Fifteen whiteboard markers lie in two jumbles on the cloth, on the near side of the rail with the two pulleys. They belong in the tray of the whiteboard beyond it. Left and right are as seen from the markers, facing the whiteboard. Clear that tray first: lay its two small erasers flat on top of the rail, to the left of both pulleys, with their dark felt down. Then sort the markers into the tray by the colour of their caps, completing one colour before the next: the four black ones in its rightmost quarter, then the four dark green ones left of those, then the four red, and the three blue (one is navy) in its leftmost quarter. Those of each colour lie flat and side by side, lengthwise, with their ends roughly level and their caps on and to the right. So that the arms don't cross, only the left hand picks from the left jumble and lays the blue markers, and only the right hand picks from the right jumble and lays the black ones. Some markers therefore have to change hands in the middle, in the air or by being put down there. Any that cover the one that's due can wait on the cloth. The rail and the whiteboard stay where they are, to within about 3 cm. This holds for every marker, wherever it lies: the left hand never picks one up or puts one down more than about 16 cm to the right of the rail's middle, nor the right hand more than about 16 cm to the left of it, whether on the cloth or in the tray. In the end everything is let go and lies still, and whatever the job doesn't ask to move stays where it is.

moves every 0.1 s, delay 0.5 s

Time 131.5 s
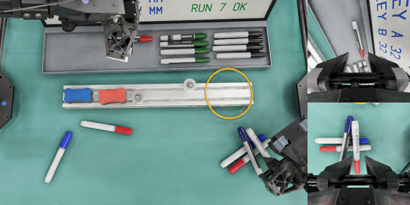C579 R571665252485595528583497556029 L481646324500597524526477594045

R499502500 L493504483499522502500
R498500498499500500500 L492504484499521502500
R498499497499500501472 L492505483498521502500
R497498496499500501472 L492505483498521503500
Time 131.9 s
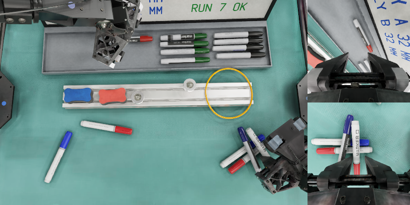C579 R570668253485595527582497557029 L480645318507598521554479582045

R498498496499500500485 L492505484498521503500
R498498496499500500489 L492506484499521503500
R499494496499500500489 L493506483499521502500
R500490495499500500489 L492507483499521503500
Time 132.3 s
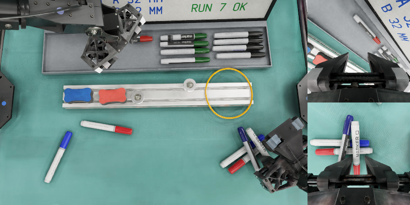C579 R570668253485595527582497557016 L479644313511598517572480566045

R501482492495499498490 L492506483499522503500
R501475490491499496490 L492506484499521503500
R501470489487500493490 L492506484499521503500
R501469490484501491490 L492507483499521503500
